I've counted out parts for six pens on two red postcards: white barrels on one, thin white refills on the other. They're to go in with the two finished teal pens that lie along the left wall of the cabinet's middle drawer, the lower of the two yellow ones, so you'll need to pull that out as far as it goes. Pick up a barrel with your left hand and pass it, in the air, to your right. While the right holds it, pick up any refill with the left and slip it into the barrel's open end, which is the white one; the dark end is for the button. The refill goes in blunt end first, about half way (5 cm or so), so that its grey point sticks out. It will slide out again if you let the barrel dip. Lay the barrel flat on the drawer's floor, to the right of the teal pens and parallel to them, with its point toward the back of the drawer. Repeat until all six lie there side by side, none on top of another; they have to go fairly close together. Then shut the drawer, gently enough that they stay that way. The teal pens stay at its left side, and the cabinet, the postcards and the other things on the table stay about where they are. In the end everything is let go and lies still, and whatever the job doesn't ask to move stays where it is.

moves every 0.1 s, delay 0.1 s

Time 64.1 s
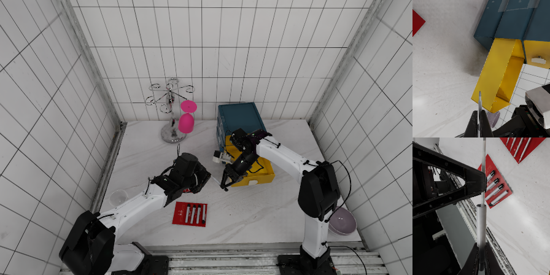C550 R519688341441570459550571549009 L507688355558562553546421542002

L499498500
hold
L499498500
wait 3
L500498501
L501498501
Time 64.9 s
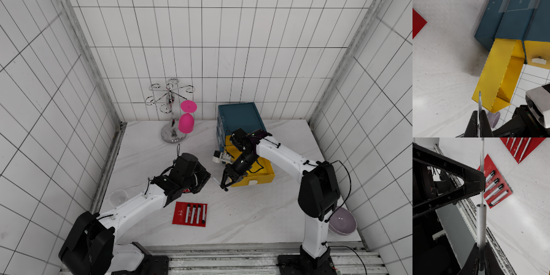C550 R519688341441570459550571549009 L506688355557562554546422542002

L501498501
L501499501
hold
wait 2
L501500501500500500514
L500500501500500500513
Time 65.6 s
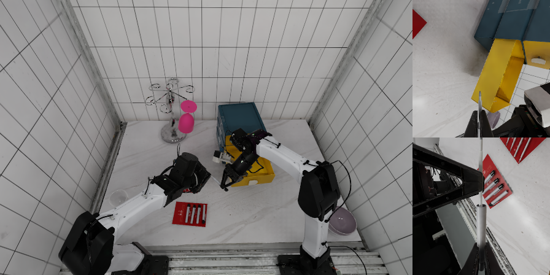C550 R519688341441570459550571549009 L506688355557562554546422542003

L500500501500500500510
hold
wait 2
L494495494
L488489489
L480496479499505510500
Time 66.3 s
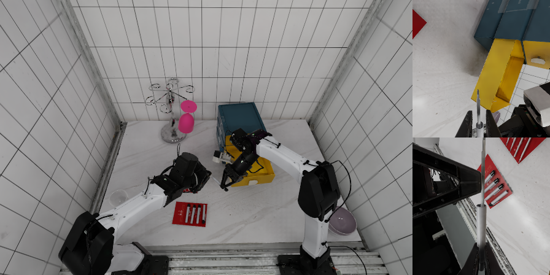C550 R519688341441570459550571549009 L506687354557562554546422542014

L475506471498510518500
R502494503502503498492 L473524469495515527500
R505489505504505496492 L473538468494518532500
R510483509507509492492 L473544468493520534500
R515478514510512488492 L473547468492522534500
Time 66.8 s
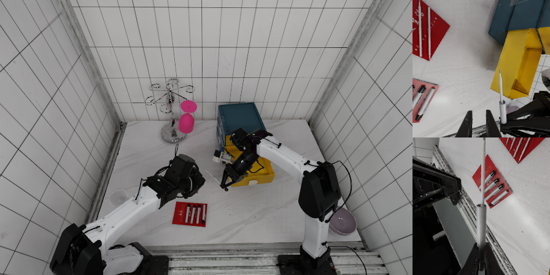C550 R519686341441571461552570549009 L499689346549574546566434537014

R520480518512515485492 L474547468490524534500
R523485520512518482492 L473545468490525533500
R526494521511519480492 L473542468489526531500
R527499524511520478492 L472542468488527530500
R528503525511520478492 L473540469487527528500
